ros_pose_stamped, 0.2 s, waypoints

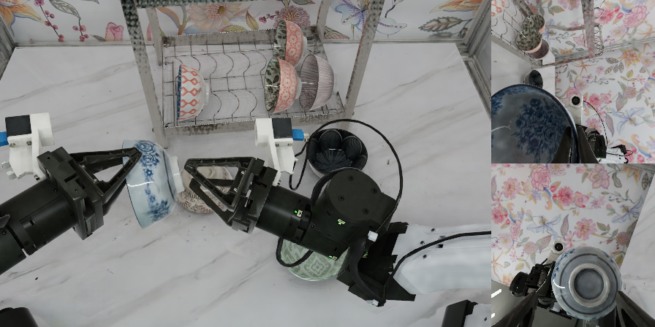R 171 53 269, 36 92 17, 30 5 -95, 78. L 170 126 309, 71 -69 -12, -6 -24 97, 7. Camera -123 -3 708, 58 -1 -81, -1 -100 0
right_pose: {position: {x: 0.1707, y: 0.0525, z: 0.2687}, orientation: {x: -0.644, y: 0.035, z: -0.240, w: 0.725}}
right_gripper: {position: 0.0782}
left_pose: {position: {x: 0.1702, y: 0.1256, z: 0.3086}, orientation: {x: 0.717, y: 0.217, z: 0.321, w: 0.579}}
left_gripper: {position: 0.0073}

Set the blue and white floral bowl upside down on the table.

right_pose: {position: {x: 0.1754, y: 0.0623, z: 0.2593}, orientation: {x: -0.659, y: 0.026, z: -0.228, w: 0.716}}
left_pose: {position: {x: 0.1702, y: 0.1257, z: 0.3082}, orientation: {x: 0.718, y: 0.217, z: 0.321, w: 0.578}}
left_gripper: {position: 0.0000}
